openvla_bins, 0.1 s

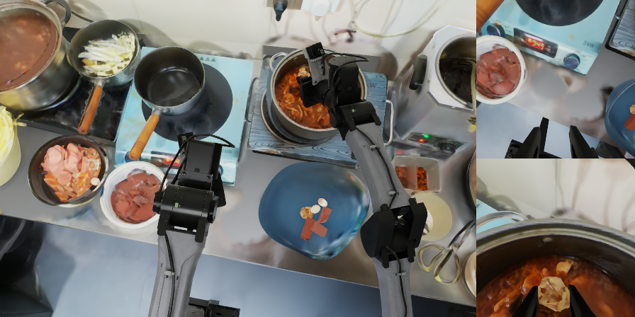R 177 -212 999, -33 -50 80, 91 -39 13, 32. L -84 63 789, -9 -3 100, 98 -20 8, 31. Camera 1018, 0 -32 -95

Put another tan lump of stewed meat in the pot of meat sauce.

128 129 129 127 128 128 82 128 128 128 128 128 128 86
